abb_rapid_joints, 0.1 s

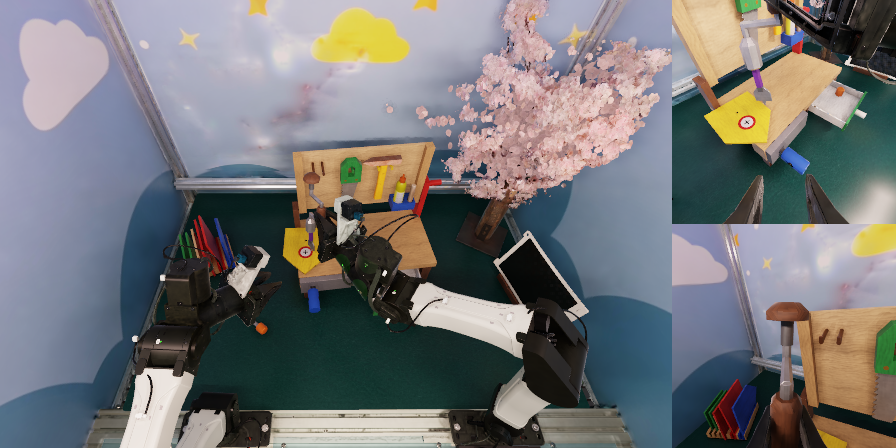R joints 57 95 69 32 24 8, 342 90 356, 84 53 9, 54 -83 -17, 19. L joints -3 41 48 -39 37 21, 225 196 282, 65 -63 -43, -70 -72 -1, 31. Camera -124 68 897, 63 -1 -77, -1 -100 1
T_ROB_R: MoveAbsJ [56.9,95.3,68.7,32.4,23.7,8.0], vmax, fine, tool0;
T_ROB_R: g_MoveTo 18.8;
T_ROB_L: MoveAbsJ [-2.6,41.5,47.9,-39.2,36.5,21.3], vmax, fine, tool0;
T_ROB_L: g_MoveTo 31.5;

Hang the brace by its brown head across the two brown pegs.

T_ROB_R: MoveAbsJ [61.4,101.3,68.4,47.7,43.1,-5.7], vmax, fine, tool0;
T_ROB_R: g_MoveTo 0.0;
T_ROB_L: MoveAbsJ [2.9,47.1,56.7,-60.8,41.8,39.8], vmax, fine, tool0;
T_ROB_L: g_MoveTo 31.8;
